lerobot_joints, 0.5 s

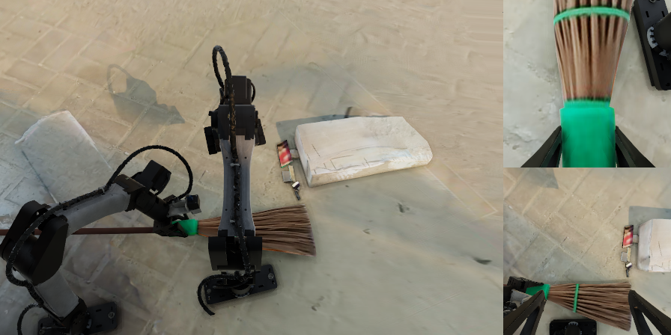R joints -13 78 99 -84 -5 -12, 279 -271 308, 46 -2 -89, -1 -100 2, 93. L joints -46 102 64 -38 32 48, 185 -97 68, -24 -51 -82, -97 17 17, 52. Camera -259 -182 1061, 51 -13 -85, -24 -97 1
{"right_j1.pos": -13.5, "right_j2.pos": 77.9, "right_j3.pos": 98.5, "right_j4.pos": -83.6, "right_j5.pos": -5.0, "right_j6.pos": -12.0, "right_grip.pos": 100, "left_j1.pos": -45.5, "left_j2.pos": 102.1, "left_j3.pos": 63.8, "left_j4.pos": -38.1, "left_j5.pos": 32.4, "left_j6.pos": 47.8, "left_grip.pos": 56}

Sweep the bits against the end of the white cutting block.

{"right_j1.pos": -13.5, "right_j2.pos": 77.9, "right_j3.pos": 98.5, "right_j4.pos": -83.6, "right_j5.pos": -5.0, "right_j6.pos": -12.0, "right_grip.pos": 100, "left_j1.pos": -40.4, "left_j2.pos": 111.2, "left_j3.pos": 75.5, "left_j4.pos": -40.9, "left_j5.pos": 37.4, "left_j6.pos": 50.4, "left_grip.pos": 50}
